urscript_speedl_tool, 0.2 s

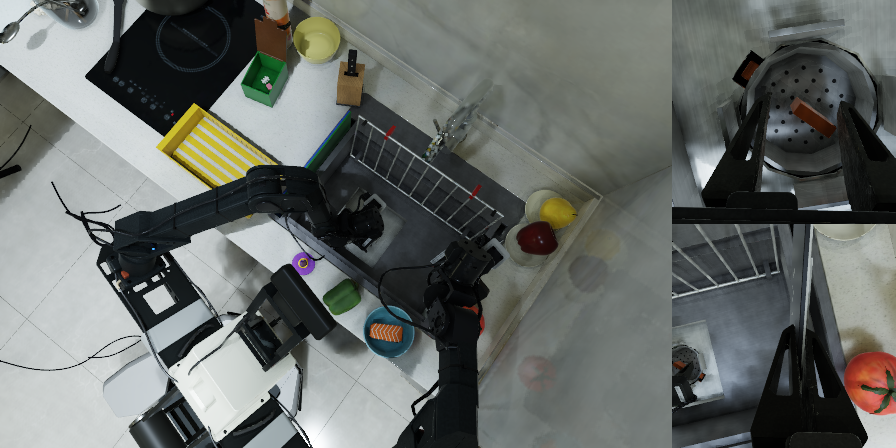R 264 940 101, 48 79 38, 62 1 -79, 3. L 73 1233 236, 36 89 28, 68 -4 -73, 38. Camera 1320, 0 98 19, 100 0 0

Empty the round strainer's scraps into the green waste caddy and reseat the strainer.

speedl(in_tool([0.000, 0.000, 0.000, 0.00, 0.00, 0.00]), a=5) # right
rq_move(255) # right
speedl(in_tool([0.006, 0.001, -0.003, 0.70, -0.30, -1.64]), a=5) # left
rq_move(148) # left
